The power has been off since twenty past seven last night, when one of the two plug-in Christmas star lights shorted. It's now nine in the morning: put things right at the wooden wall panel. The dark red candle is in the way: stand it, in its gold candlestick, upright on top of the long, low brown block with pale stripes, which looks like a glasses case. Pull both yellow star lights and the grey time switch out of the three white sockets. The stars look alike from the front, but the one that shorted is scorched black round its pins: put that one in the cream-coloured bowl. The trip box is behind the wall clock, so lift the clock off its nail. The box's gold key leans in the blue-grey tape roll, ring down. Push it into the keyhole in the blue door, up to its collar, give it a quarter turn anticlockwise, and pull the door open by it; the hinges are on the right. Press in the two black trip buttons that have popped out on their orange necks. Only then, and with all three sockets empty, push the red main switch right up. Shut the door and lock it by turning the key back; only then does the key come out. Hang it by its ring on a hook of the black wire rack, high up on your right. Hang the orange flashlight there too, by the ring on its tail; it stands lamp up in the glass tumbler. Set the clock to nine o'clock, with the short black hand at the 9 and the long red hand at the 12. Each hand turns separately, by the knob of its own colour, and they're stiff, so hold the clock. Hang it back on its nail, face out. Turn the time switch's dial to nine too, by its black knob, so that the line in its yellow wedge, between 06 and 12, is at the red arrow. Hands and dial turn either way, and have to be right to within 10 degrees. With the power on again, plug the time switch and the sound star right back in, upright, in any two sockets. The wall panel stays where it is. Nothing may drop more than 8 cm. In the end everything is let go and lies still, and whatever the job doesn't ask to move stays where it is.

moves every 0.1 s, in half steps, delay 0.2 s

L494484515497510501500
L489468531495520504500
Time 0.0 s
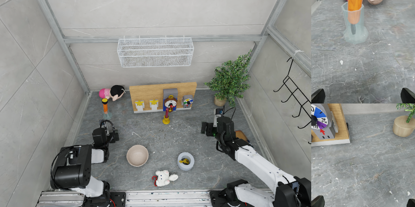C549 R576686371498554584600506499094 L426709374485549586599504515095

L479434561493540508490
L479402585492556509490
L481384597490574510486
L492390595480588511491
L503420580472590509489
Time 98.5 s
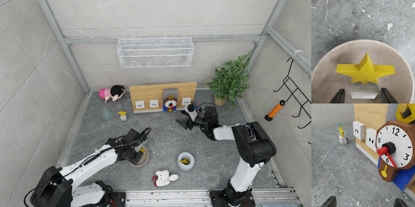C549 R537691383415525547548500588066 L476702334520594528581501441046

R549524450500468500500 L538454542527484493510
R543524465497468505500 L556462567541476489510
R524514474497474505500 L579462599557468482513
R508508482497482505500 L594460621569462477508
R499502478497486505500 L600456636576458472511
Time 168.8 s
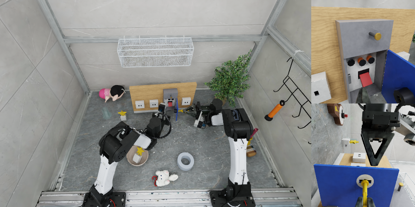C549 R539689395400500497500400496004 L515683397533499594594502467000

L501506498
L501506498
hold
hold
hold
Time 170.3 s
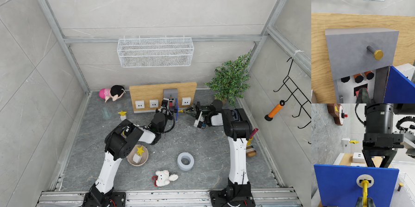C549 R539689395400500497500400496004 L520681408530496595595499470000

L503526515492502507500
L497522505492504507500
L495518504494502506500
L494516506495502504500
L494514506495502504500
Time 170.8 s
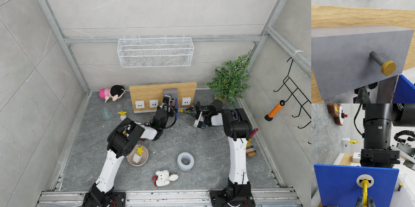C549 R539689395400500497500400496004 L521683411531498595595500469000

L494512506
L496510502
L500506500
hold
hold
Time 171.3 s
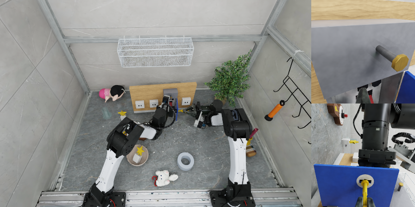C549 R539689395400500497500400496004 L520684412531501595595501469000

hold
L501500503
L500500507
L498500511
L498498515
L497496517
L497494517
L498496515
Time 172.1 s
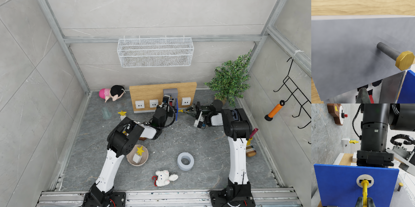C549 R539689395400500497500400496004 L520685414531501595595501469000

L497496517
L495496520
L493496521
L492496518
L492496514
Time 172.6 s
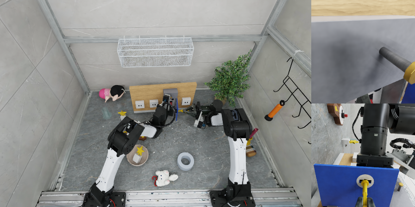C549 R539689395400500497500400496004 L521685415533501595595501467000

L491496511
L492496509
L492496509
L492496509
L493496508
L493496508
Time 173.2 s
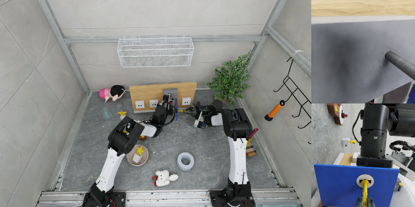C549 R539689395400500497500400496004 L521685416533501594594501467000

L488496489
L482496471
L487498463500506500500
L496488459503514499500
L519456467510528494500
L537438473514540492500
L541438489514536492500
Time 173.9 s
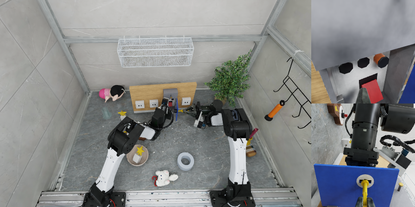C549 R539689395400500497500400496004 L519692413536507593593503464000

L541444501511526493500
L534446501510516494500
L525464496506510497500
L516490488502508501500
L511494488
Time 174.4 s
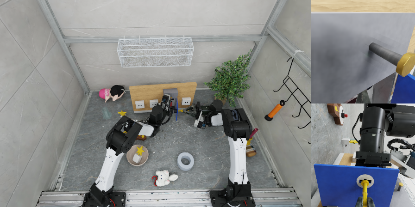C549 R539689395400500497500400496004 L524685414548501588588501452000

L509492489
L509492489
L508490491
L505492491
L501492494
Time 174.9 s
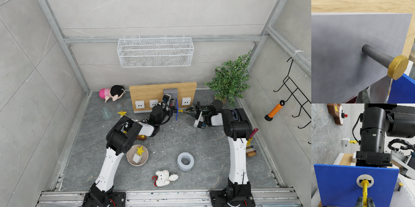C549 R539689395400500497500400496004 L524685414550502587587501450000

L499492495
L498492496
L499490497
L499488497
L499488497
L500490500
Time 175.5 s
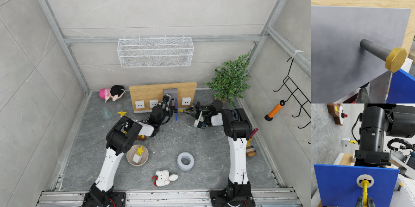C549 R539689395400500497500400496004 L524686413550502587587501450000

L500494500
hold
L500498504
L500498507
L500498512
L500498516
L502498517
L504498521
